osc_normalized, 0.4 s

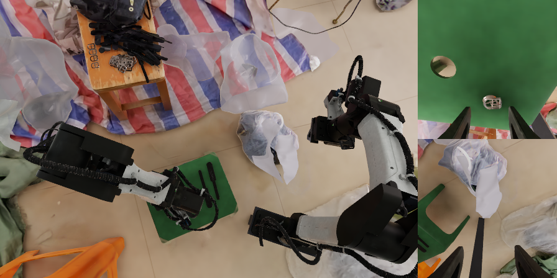R 278 -309 462, -1 0 -100, 18 -98 0, 58. L -3 51 309, 0 0 -100, -77 64 0, 43. Camera -4 4 1239, 22 -2 -98, 32 -94 9

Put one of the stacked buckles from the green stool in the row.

[0.000, 0.000, 0.000, 0.000, 0.000, 0.000, -0.24, -0.001, 0.006, -0.049, 0.000, 0.000, 0.000, 0.07]
